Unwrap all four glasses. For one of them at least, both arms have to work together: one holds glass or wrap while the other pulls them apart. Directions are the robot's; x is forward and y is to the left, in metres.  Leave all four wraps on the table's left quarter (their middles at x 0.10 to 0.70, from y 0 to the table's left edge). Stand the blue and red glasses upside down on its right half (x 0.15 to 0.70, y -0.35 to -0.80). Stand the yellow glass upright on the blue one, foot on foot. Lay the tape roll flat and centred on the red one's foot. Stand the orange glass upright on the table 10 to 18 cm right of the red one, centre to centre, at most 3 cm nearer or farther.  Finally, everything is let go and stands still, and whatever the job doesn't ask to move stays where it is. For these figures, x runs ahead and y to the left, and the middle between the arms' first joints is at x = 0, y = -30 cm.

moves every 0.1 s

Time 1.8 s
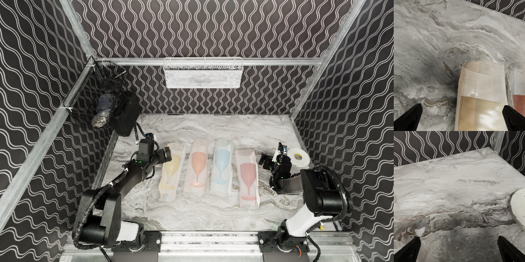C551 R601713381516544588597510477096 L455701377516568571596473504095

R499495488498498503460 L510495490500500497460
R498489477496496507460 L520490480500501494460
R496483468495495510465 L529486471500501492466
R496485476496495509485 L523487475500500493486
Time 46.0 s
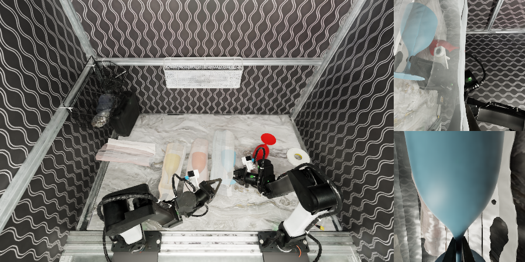C551 R540717355416540537541591495009 L527688334575504566504400501004

R501501500500500500491
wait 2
L494486500501500504498
L487473501501499508498
L482462501501499511498
R501502500 L486475502500498512498
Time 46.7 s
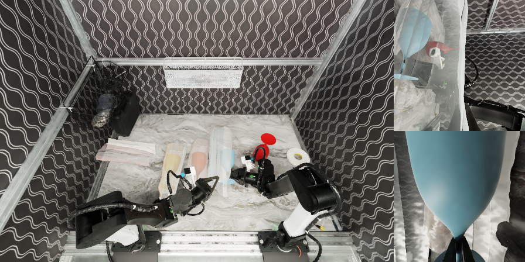C551 R539714354414536535538593499009 L523679333575507566508400500004

R504508501497503497491 L488476504500498514498
R506512501496504496491 L488470505501498514498
R507513502496505496491 L483458505501497513498
R508514502495505495491 L486459505502497509498
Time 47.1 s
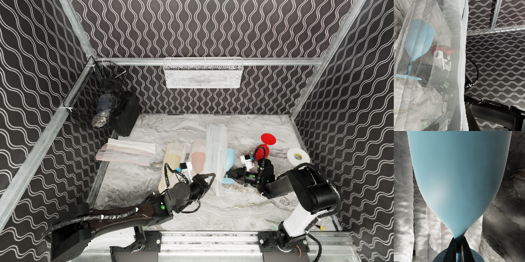C551 R539715354414536536538592498009 L519669333573514566519402500004

R507491500487506498491 L477461506502494514498
R503459501484505503491 L467478506498491525498
R501443501481505506491 L462492507496488528498
R500441502480505508491 L461498507496487526498
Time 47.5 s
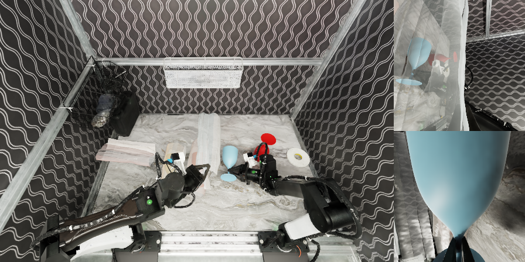C551 R540704356416539537537592486009 L511655334567521571529404501004

R500453497477504508491 L462512506496486526498
R500460492474503508491 L462519507495485526498
R500456491475503508491 L462513507496485524498
R499451492479502509491 L463505506498485520498
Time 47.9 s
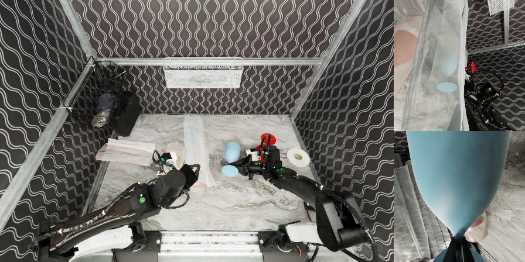C551 R541693356416543534531588464009 L502658335552537577548413510003

R501451490478502510491 L459502506498484520498
R504456487475502510491 L454502506497481522498
R508469482472502510491 L450501506496480523498
R510478478472502509491 L447502506496478524498
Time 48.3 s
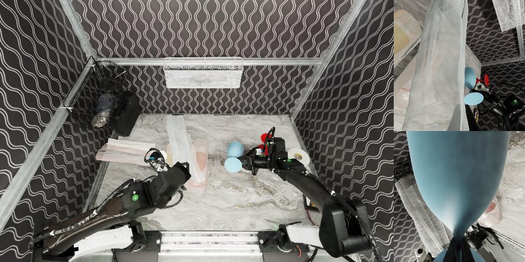C551 R543684355416545529523579444009 L491656336534546582559421520003

R511485474471501510491 L444504505496477525498
R511486474472501510491 L441508505495476525498
R510483477475501512491 L438507505496475522498
R509484479476502513491 L436505505496475518498
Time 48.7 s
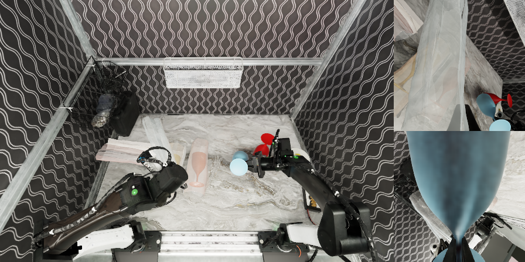C551 R549684350415548521516562423009 L477659338507555583567435537003

R505485482481501512491 L446502503498479514498
R504485483482501513491 L448501502498479511498
R504483484482502513491 L448500501498479509498
R504482486484502513491 L450499502499480508498
